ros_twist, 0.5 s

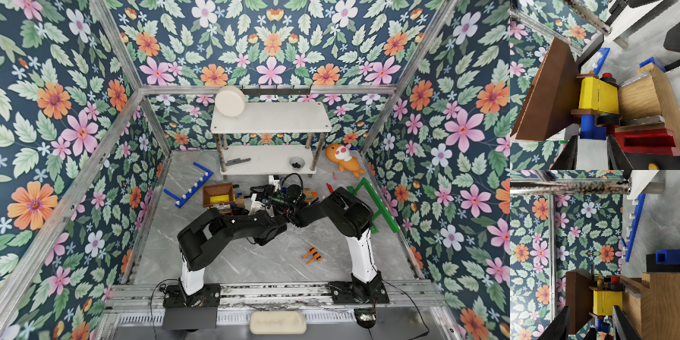R 370 80 144, 36 93 0, 0 0 -100, 39. L 291 151 134, 76 57 -30, 12 -59 -80, 29. Camera -125 84 908, 63 -1 -78, -2 -100 0

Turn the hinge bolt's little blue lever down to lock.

right_twist: {linear: {x: 0.000, y: 0.000, z: -0.001}, angular: {x: -0.01, y: 0.00, z: 0.00}}
right_gripper: {position: 0.040}
left_twist: {linear: {x: -0.004, y: -0.014, z: -0.002}, angular: {x: -0.04, y: -0.03, z: -0.03}}
left_gripper: {position: 0.028}
